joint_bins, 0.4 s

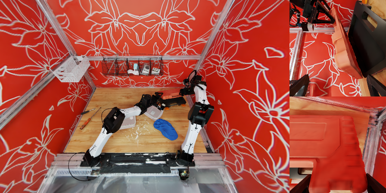R joints -18 132 128 -61 -15 -28, 528 -442 142, 48 10 -87, 21 -98 1, 84. L joints -44 141 103 30 8 92, 473 -201 145, 60 -79 -14, -8 12 -99, 96. Camera -61 -56 790, 65 0 -76, 0 -100 -1

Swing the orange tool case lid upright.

130 149 175 97 132 129 209 128 128 128 128 129 128 255
